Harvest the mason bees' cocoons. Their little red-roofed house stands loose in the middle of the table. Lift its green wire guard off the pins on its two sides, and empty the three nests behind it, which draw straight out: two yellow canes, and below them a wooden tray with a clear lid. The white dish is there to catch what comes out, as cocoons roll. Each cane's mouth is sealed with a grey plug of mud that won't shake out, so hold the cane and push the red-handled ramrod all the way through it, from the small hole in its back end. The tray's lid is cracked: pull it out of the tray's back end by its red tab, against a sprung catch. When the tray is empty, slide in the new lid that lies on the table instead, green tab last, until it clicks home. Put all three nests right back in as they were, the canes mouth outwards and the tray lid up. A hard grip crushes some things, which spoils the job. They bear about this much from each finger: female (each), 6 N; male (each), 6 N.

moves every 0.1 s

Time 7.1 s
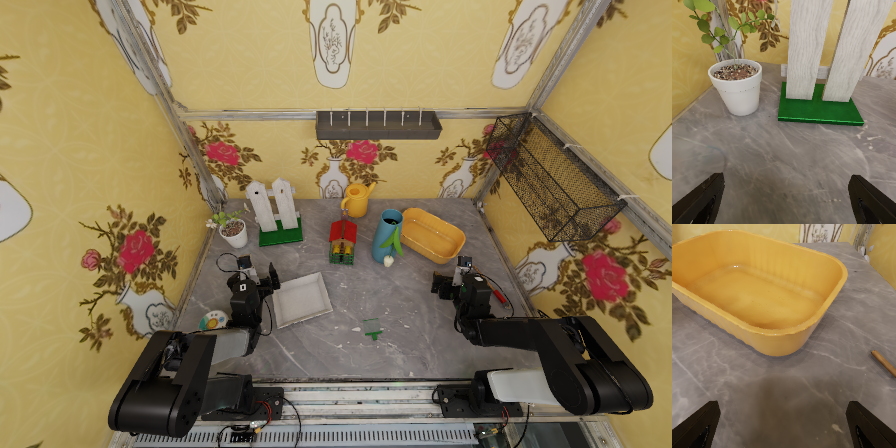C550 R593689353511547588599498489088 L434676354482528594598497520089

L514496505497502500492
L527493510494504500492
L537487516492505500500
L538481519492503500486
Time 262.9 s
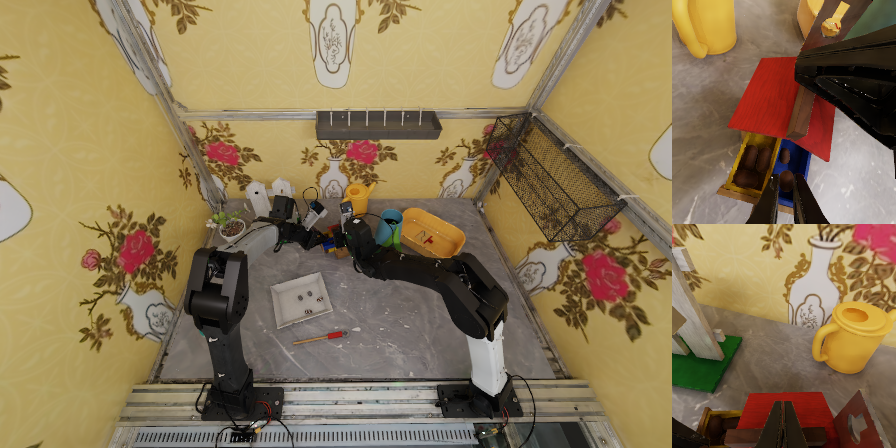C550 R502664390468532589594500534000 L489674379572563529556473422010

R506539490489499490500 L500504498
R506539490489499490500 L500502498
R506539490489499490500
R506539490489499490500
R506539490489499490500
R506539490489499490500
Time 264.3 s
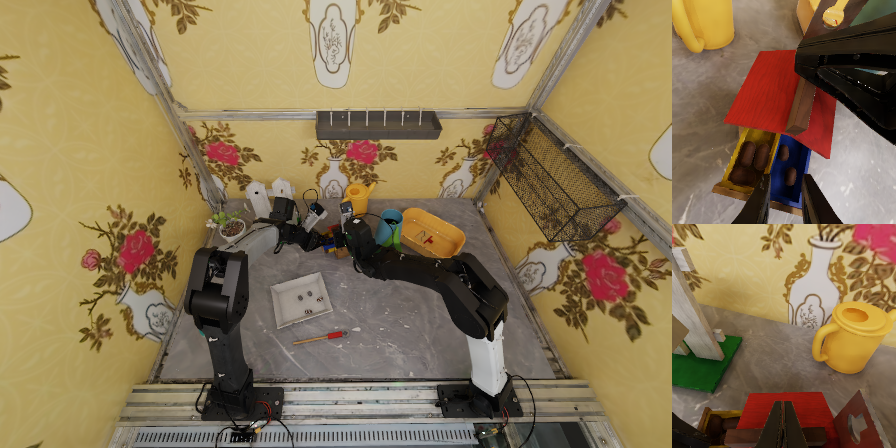C550 R502664390468532589594500534000 L489675378572564528556471422021

R506539490489499490500 L479471499507503499500
R506539490489499490500 L468468501514506498500
R507539490489499490500 L466471497521509496500
R506539490489499490500 L471478489523512495500
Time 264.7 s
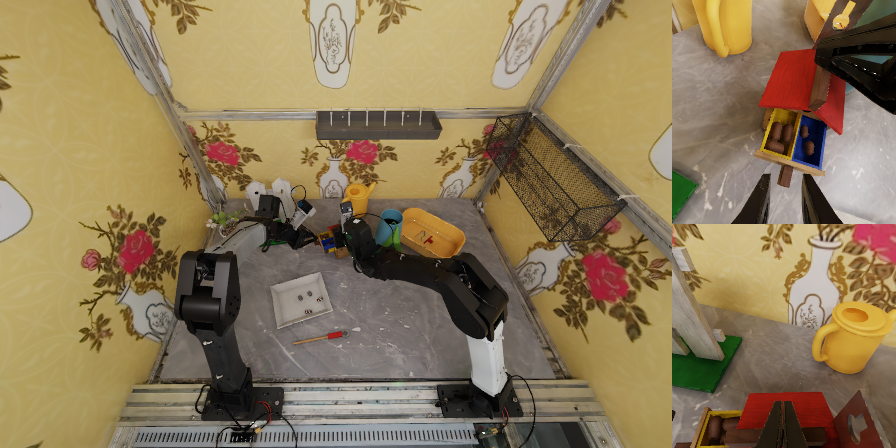C550 R502664390468532589594500534000 L480671380572562532556477420021

R506539490489499490500 L480497482523514494506
R506539490489499490500 L486507485524516493506
R506539490489499490500 L492505491521513493500
R506539490489499490500 L495503500520513493500
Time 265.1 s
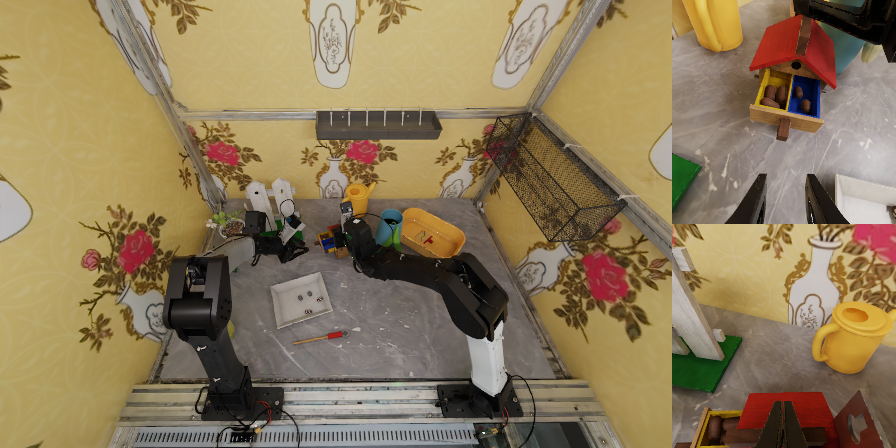C550 R502664390468532589594500534000 L472677373577554534546488412027

R506539490489499490500 L499503506519512493500
R507539490489499490500 L499509506516512493500
R506539490489499490500 L498515502511510493500
R506539490489499490500 L499508500508508494500
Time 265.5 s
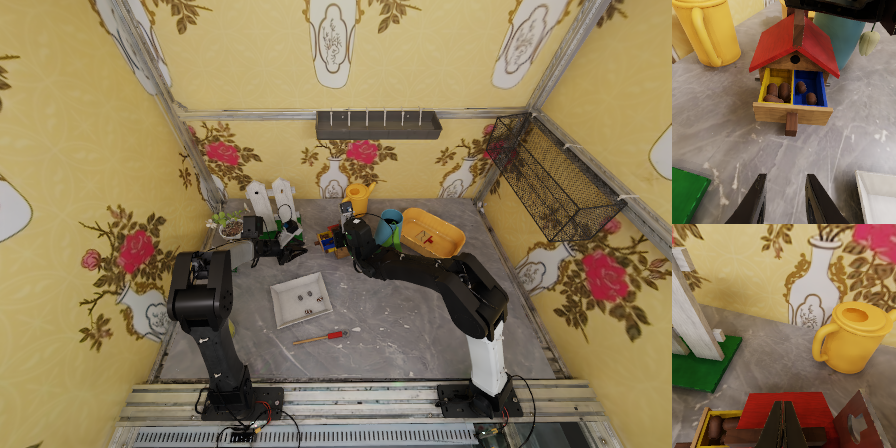C550 R502664390468532589594500534000 L471681375582547534540497408027

R506539490489499490500 L505500500506506495500
R506539490489499490500 L509495501505505496500
R506539490489499490500 L512495501503504496500
R506539490489499490500 L512497501502504497500
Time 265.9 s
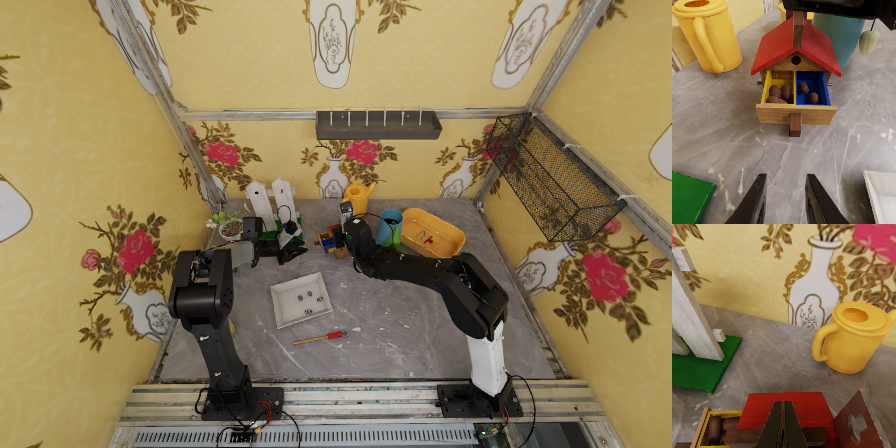C550 R502664390468532589594500534000 L471681376583544534537502407027

R506539490489499490500 L514498500501504497500
R506539490489499490500 L514499500500503497500
R506539490489499490500 L511498501499502497500
R506539490489499490500 L508499501499502497500
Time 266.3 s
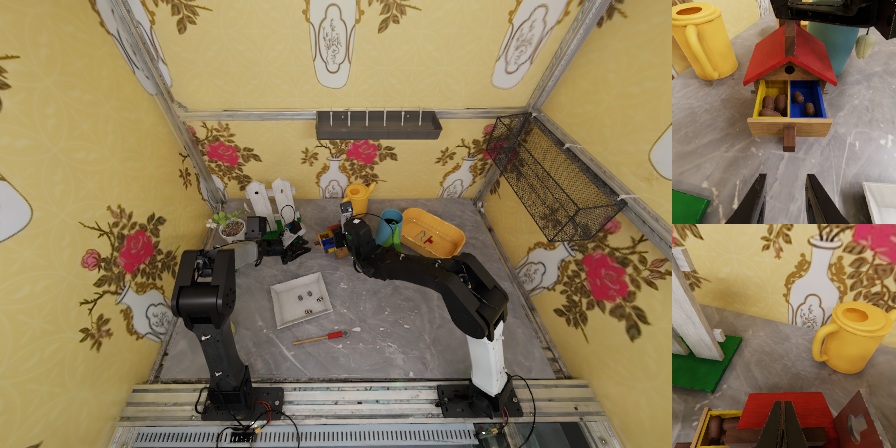C550 R502664390468532589594500534000 L474681376584543533536502407027

R506539490489499490500 L505500501499501497500
R506539490489499490500 L504500501
R507539490489499490500 L503499500
R507539490489499490500 L504500499
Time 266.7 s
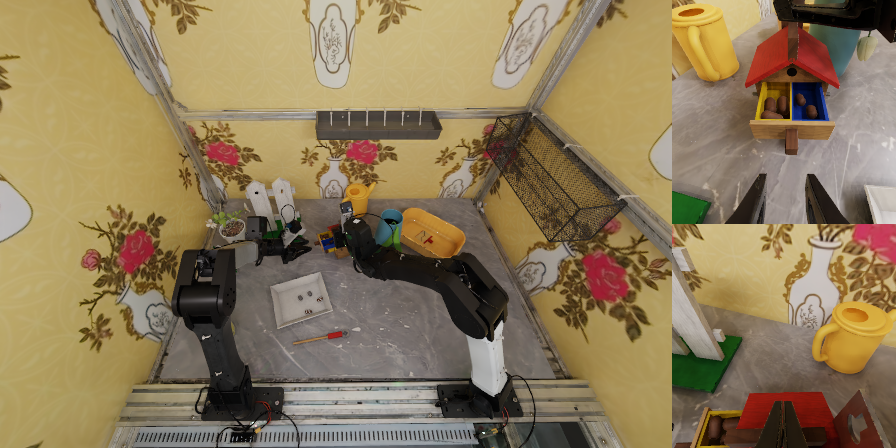C550 R502664390468532589594500534000 L474681377584543534536502407027

R506539490489499490500 L504500499
R506539490489499490500 L503500499
R506539490489499490500 L503500498
R506539490489499490500 L502498499
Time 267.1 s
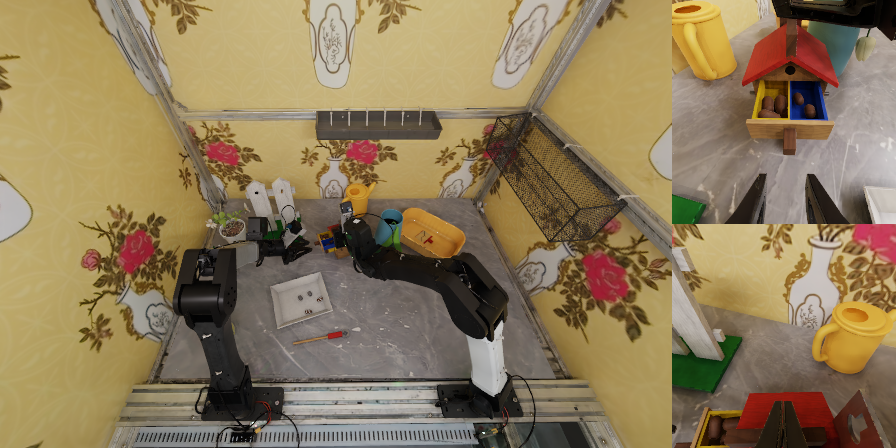C550 R502664390468532589594500534000 L475682377585542533536501407027

R506539490489499490500 L502497500
R506539490489499490500 L501498500
R506539490489499490500
R506539490489499490500
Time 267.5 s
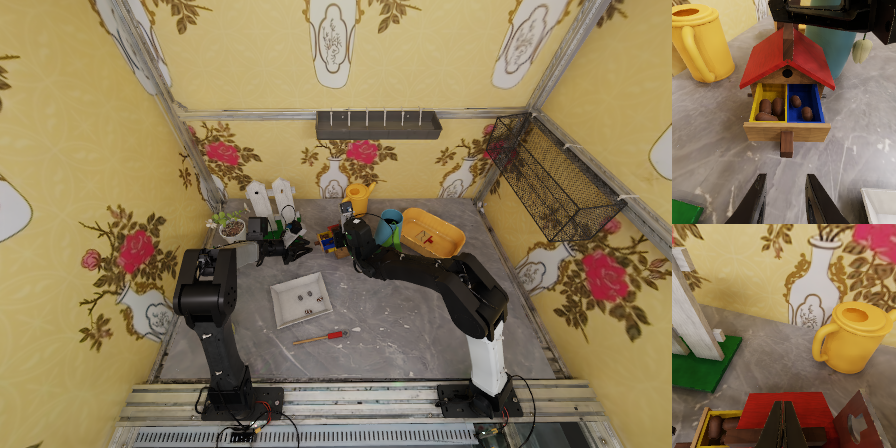C550 R502664390468532589594500534000 L475681376585541532535500406027

R506539490489499490500
R506539490489499490500 L495480499500499505500
R506539490489499490500 L490460497499498508500
R506539490489499490500 L485441497499496513500
R506539490489499490500 L481427496500495517500
